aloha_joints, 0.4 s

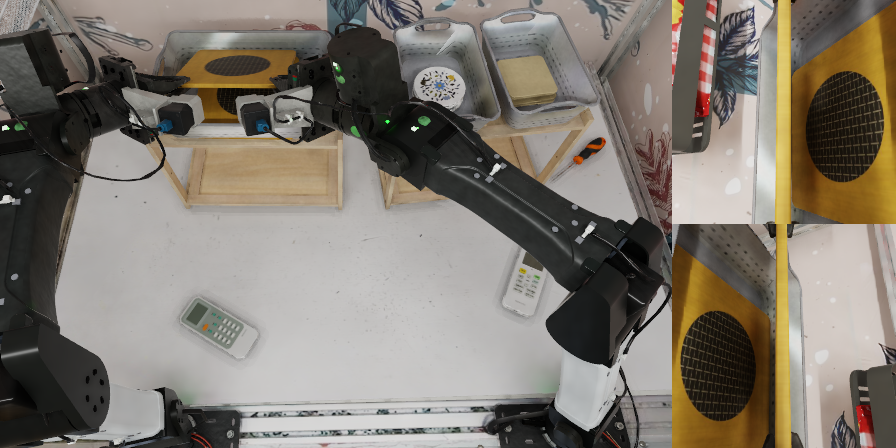R joints 44 115 111 -14 -4 -72, 436 122 315, 64 70 -32, 46 -1 89, 6. L joints 11 90 85 -29 50 98, 437 258 316, 67 -65 -36, -47 1 -89, 6. Camera -23 50 808, 44 -1 -90, -2 -100 0
[0.188, 1.568, 1.482, -0.500, 0.873, 1.715, 0.06, 0.763, 2.009, 1.931, -0.249, -0.065, -1.251, 0.06]

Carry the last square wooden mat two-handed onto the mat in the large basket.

[0.181, 1.562, 1.434, -0.434, 0.874, 1.712, 0.00, 0.748, 1.998, 1.869, -0.180, -0.105, -1.273, 0.00]
